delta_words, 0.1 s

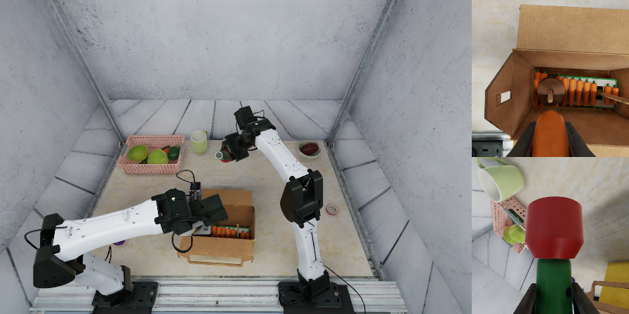R -40 651 591, -58 78 24, 44 55 -71, 35. L -118 663 312, -1 90 45, 100 1 0, 29. Camera 875, 0 75 66, 100 -1 0

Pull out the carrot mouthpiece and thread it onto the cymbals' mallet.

R right 0 tipaway 0 close 5 L down 4 away 12 tipright 1 close 5
